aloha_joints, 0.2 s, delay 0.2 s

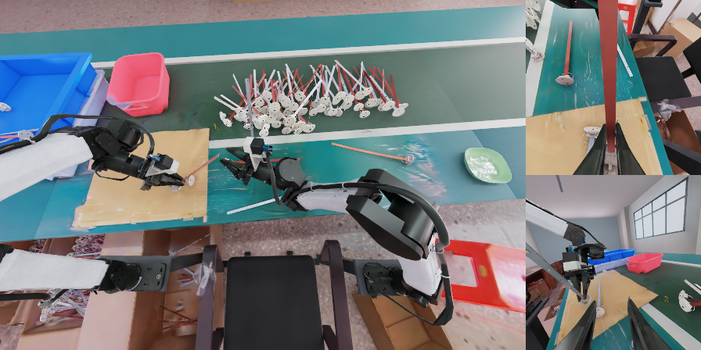R joints 52 136 73 74 -15 13, 332 110 169, 36 91 19, 93 -33 -17, 38. L joints -3 100 65 -62 47 93, 273 265 106, -11 -72 -68, -99 8 8, 10. Camera 95 1 610, 37 1 -93, 1 -100 -1
[-0.050, 1.748, 1.126, -1.074, 0.823, 1.626, 0.11, 0.916, 2.375, 1.271, 1.292, -0.269, 0.228, 0.42]

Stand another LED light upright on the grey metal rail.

[-0.146, 1.926, 1.322, -1.068, 1.026, 1.588, 0.00, 0.888, 2.406, 1.246, 1.377, -0.445, 0.208, 0.42]
